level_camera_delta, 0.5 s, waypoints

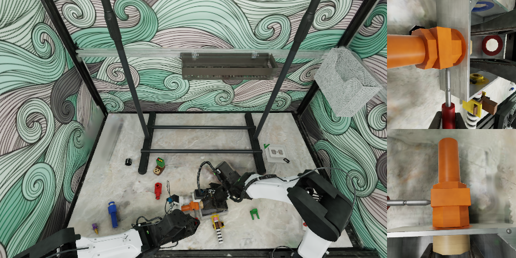R 54 820 262, -61 78 -12, -17 2 99, 29. L 15 801 184, 65 67 37, 68 -72 13, 11. Camera 844, 1 78 63, 100 -1 0

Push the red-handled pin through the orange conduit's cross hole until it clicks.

R500500500500500500471 L498505498500499502489
